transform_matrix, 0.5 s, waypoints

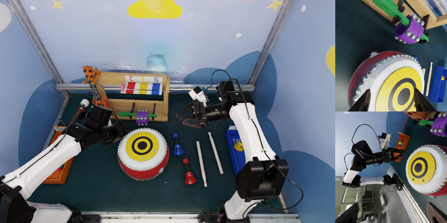R 298 -125 331, 1 94 -34, 32 -32 -89, 95. L 322 130 190, 51 -35 -79, 27 -80 53, 62. Camera -130 -60 893, 64 -1 -77, 0 -100 1
right matrix: 0.946 0.323 0.010 0.298 0.100 -0.321 0.942 -0.125 0.308 -0.890 -0.336 0.331; gripper: 0.095
left matrix: 0.817 0.270 0.510 0.322 0.483 -0.804 -0.347 0.130 0.316 0.530 -0.787 0.190; gripper: 0.062

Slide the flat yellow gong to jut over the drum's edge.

left matrix: 0.834 0.499 0.234 0.269 0.548 -0.796 -0.255 0.110 0.060 0.341 -0.938 0.187; gripper: 0.060
